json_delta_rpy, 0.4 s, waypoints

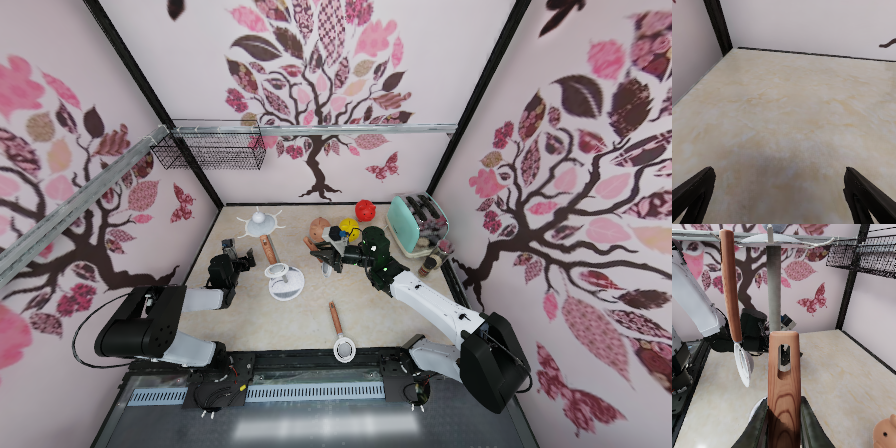R 267 -6 286, 23 97 -10, 97 -23 3, 23. L 387 335 84, 91 17 -37, 18 -98 -2, 95. Camera -58 -59 799, 64 -2 -77, -2 -100 0

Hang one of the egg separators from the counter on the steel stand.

{"right": {"position": {"x": -3.7, "y": 23.8, "z": 51.9}, "rotation": {"roll": 12.2, "pitch": -2.5, "yaw": 0.6}, "grip": 0.00}, "left": {"position": {"x": 0.0, "y": 0.1, "z": 0.0}}}
